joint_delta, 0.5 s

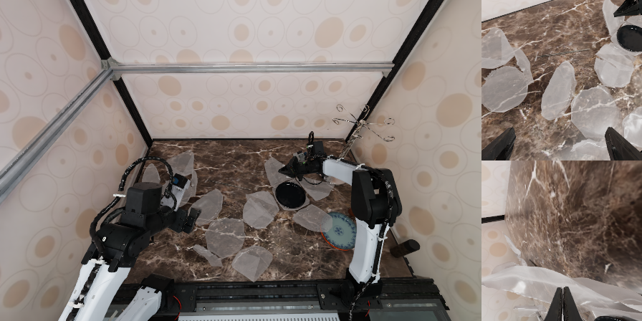R joints 6 123 84 -18 -43 46, 484 -140 63, 32 72 -62, -30 -54 -79, 0. L joints -13 45 55 -56 8 9, 220 227 234, 64 -30 -71, -43 -90 0, 93. Camera -58 62 795, 64 -1 -77, -1 -100 1

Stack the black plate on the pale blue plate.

R429361418300533330515 L500500493507500499499
